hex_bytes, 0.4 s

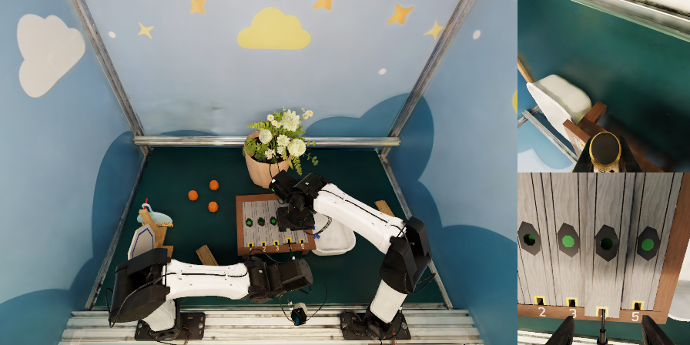R 120 742 386, -4 99 11, 99 3 12, 60. L 126 790 249, 49 78 39, -81 57 -13, 19. Camera 890, 1 77 64, 100 -2 0

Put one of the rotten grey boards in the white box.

7B77E18787EA7F881655C7FD8138047EB7FD81AFF8
